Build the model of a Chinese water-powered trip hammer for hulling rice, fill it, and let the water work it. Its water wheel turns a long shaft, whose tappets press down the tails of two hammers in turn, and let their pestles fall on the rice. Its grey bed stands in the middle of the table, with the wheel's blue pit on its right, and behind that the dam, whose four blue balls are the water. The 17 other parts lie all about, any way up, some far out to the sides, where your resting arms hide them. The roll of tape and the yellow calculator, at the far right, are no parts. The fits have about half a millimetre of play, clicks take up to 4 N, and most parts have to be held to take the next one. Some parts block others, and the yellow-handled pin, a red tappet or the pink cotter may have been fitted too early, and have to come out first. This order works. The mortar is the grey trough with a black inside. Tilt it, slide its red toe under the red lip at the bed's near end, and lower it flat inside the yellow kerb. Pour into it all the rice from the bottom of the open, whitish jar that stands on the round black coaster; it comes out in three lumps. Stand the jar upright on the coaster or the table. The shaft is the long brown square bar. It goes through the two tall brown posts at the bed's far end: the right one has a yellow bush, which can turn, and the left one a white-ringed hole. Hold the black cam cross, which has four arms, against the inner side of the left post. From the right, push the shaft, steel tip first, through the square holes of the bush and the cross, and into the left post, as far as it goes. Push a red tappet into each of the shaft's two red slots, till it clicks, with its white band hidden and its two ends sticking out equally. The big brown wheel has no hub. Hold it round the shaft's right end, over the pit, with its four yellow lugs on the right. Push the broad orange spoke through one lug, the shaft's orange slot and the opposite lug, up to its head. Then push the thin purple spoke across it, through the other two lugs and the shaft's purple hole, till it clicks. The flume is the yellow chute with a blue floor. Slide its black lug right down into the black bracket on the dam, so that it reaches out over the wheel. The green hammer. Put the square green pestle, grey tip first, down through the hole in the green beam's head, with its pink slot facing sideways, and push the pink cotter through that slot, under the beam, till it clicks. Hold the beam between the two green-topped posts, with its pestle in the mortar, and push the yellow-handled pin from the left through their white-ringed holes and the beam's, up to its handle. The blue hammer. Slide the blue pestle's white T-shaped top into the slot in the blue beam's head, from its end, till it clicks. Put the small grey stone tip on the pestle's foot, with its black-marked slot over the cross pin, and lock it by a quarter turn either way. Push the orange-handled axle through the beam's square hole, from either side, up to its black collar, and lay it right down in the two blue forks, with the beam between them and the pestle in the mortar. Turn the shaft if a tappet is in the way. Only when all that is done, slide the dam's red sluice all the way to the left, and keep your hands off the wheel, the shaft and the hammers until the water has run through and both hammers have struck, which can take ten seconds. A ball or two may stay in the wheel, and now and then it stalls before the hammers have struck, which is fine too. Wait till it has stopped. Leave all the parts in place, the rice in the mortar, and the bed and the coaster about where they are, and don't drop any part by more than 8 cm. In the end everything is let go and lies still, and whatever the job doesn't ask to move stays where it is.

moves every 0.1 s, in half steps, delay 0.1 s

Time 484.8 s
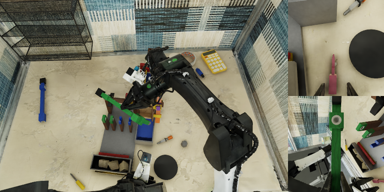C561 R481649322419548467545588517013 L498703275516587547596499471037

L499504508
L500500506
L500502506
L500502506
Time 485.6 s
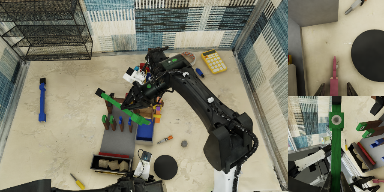C561 R481649322419548467545588517013 L497704276515587547596499470037

hold
hold
L500498500500500500464
L500498500500500500464
L500498500500500500486
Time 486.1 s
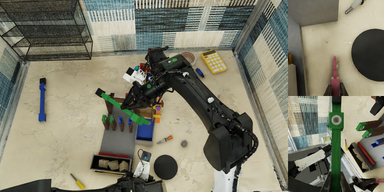C561 R481649322419548467545588517013 L497704276515587547595499470013

L500498500500500500490
L500498500500500500490
L500498500500500500490
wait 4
L500470500
L500440500
L496404511507510494490
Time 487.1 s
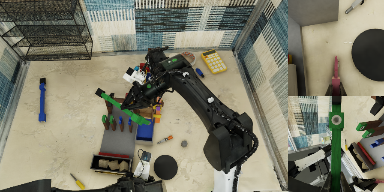C561 R481649322419548467545588517013 L497704276514587547595501470011

L496374522514520484490
L488368534519526473490
L480380542523528468490
L477398540523532468490
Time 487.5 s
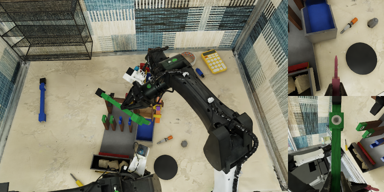C561 R481649322419548467545588517013 L495686280526582550593493463011

L488400538523536466490
L498392533525542462490
L503384533528544459490
L499388536527538463490
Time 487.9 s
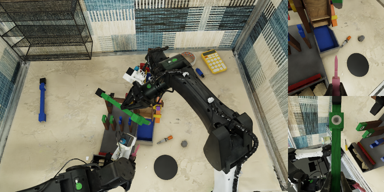C561 R481649322419548467545588517013 L488672287545572552585483450011

L495394541524530464490
L507424533518522475490
L518448520513516483490
L529466509509514488490
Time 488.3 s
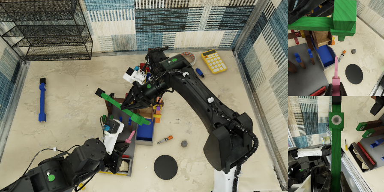C561 R481649322419548467545588517013 L484659294559560554577477441011

L530466511506510489490
L530460517507506488490
L528452523509502486490
L527450520510502485490
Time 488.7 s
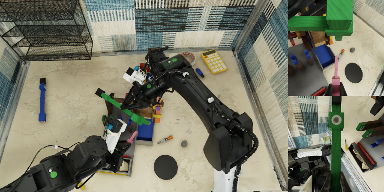C561 R481649322419548467545588517013 L486660295560562551575477438011

L524454515509502486490
L523458513507502486490
L521458512507502486490
L522460510507502486490
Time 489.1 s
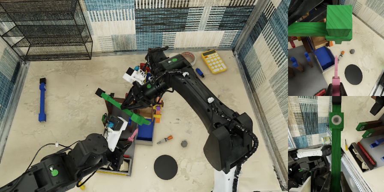C561 R481649322419548467545588517013 L486659295561561551575477438011

L519460511509502486490
L518464509509502488490
L512474507505502491490
L508486503
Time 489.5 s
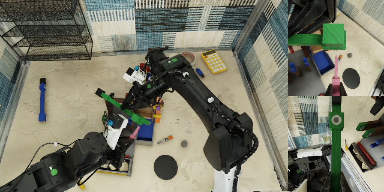C561 R481649322419548467545588517013 L488655297564557552574475437011

L502496501
hold
L498504499
L498504499
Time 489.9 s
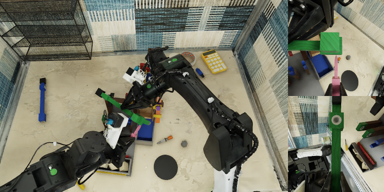C561 R481649322419548467545588517013 L489654297565555553573475436011

L498504499
L498504499
L498504499
L498504499
L498504499
L498504499
L498504499
L498504499
L498504499
L499504497
L499504497
L499504497
hold
L497506501499498502490
L494506504
L493508506501498503490
L490508509
L492508505
L494508504
L498508499
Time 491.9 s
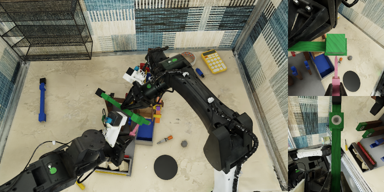C561 R481649322419548467545588517013 L488654298564555554574476437011

L498508499
L498508499
L498508499
L498508499
L498504499
hold
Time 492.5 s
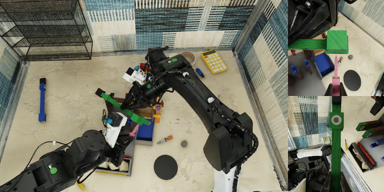C561 R481649322419548467545588517013 L488655298563556553574476437011

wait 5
L503496503
L504494506500498500490
L505492508
L507488509
L505486508
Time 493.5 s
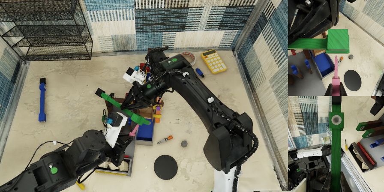C561 R481649322419548467545588517013 L488656298563556553574476437011

L505482508
L504484506
L505486504
L505486504
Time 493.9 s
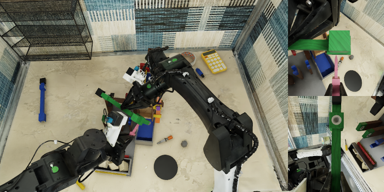C561 R481649322419548467545588517013 L488656299563556553574476438011

L505486504
L503488503
L502496501
hold
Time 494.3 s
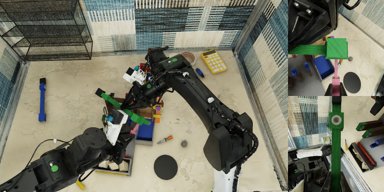C561 R481649322419548467545588517013 L489653300564555554574476437011

L498504499
hold
hold
hold
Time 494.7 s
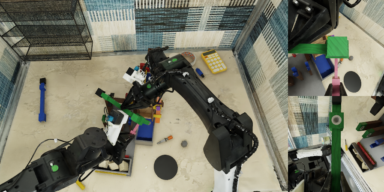C561 R481649322419548467545588517013 L489654299563556554574476438011

hold
L504496506
L507494509
L510492512
L510492514
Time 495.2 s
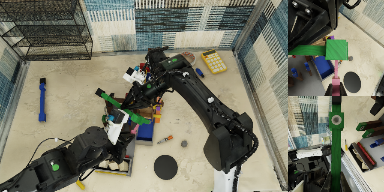C561 R481649322419548467545588517013 L489654300563557553574476438011

L511488517
L512486519
R498500495 L514482520
R496498492 L500500500500500500490
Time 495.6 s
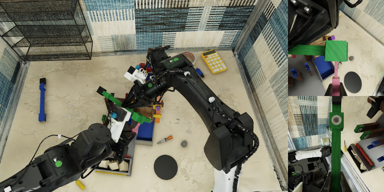C561 R482650324418548469545588518013 L490654301561559553575477438011

R496498492 L500500500500500500490
R497498490
R496498492
R498498495 L502496501
